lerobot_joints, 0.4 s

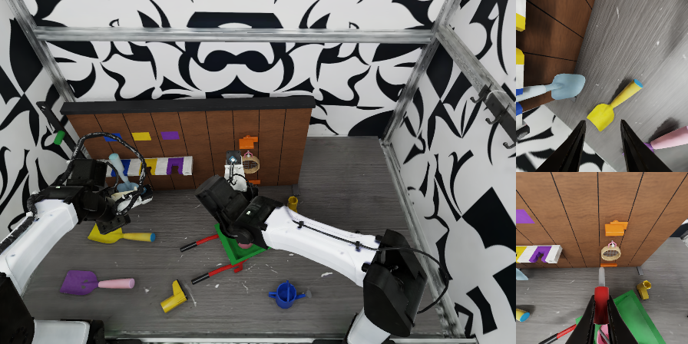R joints 56 94 76 -27 45 34, 339 -16 238, 86 3 -51, 4 -100 0, 16. L joints -1 77 57 -44 2 62, 318 295 135, 42 -4 -91, -81 -47 -36, 49. Camera -127 -58 870, 63 -2 -78, 0 -100 2
{"right_j1.pos": 56.3, "right_j2.pos": 93.6, "right_j3.pos": 76.3, "right_j4.pos": -26.9, "right_j5.pos": 44.5, "right_j6.pos": 33.6, "right_grip.pos": 17, "left_j1.pos": -1.1, "left_j2.pos": 76.8, "left_j3.pos": 56.9, "left_j4.pos": -43.6, "left_j5.pos": 2.3, "left_j6.pos": 61.5, "left_grip.pos": 52}

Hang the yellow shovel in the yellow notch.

{"right_j1.pos": 56.3, "right_j2.pos": 93.6, "right_j3.pos": 76.3, "right_j4.pos": -26.9, "right_j5.pos": 44.5, "right_j6.pos": 33.6, "right_grip.pos": 2, "left_j1.pos": -5.9, "left_j2.pos": 86.9, "left_j3.pos": 64.5, "left_j4.pos": -55.3, "left_j5.pos": -1.5, "left_j6.pos": 75.8, "left_grip.pos": 52}
